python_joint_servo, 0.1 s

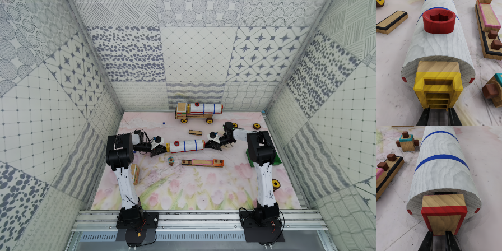R joints 10 136 90 -32 -65 -78, 418 -70 22, -8 91 -41, 100 9 1, 13. L joints 8 127 76 -40 64 91, 391 205 20, 10 -90 -42, -99 -12 3, 19. Camera -112 59 894, 63 -1 -78, -1 -100 0
right.servo_j([0.180, 2.367, 1.565, -0.565, -1.134, -1.363])
right.gripper.move(0.013)
left.servo_j([0.142, 2.225, 1.318, -0.690, 1.115, 1.591])
left.gripper.move(0.019)

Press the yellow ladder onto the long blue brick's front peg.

right.servo_j([0.192, 2.372, 1.560, -0.553, -1.167, -1.360])
right.gripper.move(0.012)
left.servo_j([0.136, 2.190, 1.304, -0.692, 1.136, 1.588])
